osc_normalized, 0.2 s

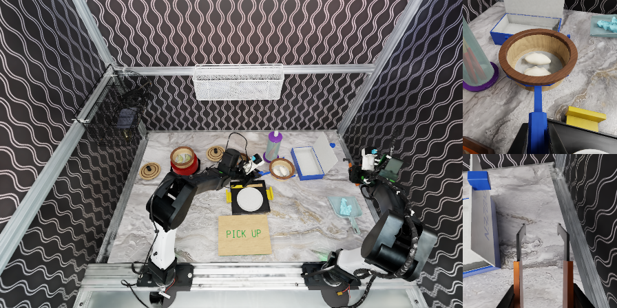R 362 -469 147, 75 -11 -65, -16 -99 -1, 44. L 381 -60 100, 27 -83 -49, -95 -31 0, 16. Camera -124 53 879, 62 1 -78, 0 -100 -1

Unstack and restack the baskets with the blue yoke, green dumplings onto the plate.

[0.093, -0.040, -0.156, -0.003, -0.003, -0.006, 0.05, 0.000, 0.000, 0.000, 0.000, 0.000, 0.000, 1.00]
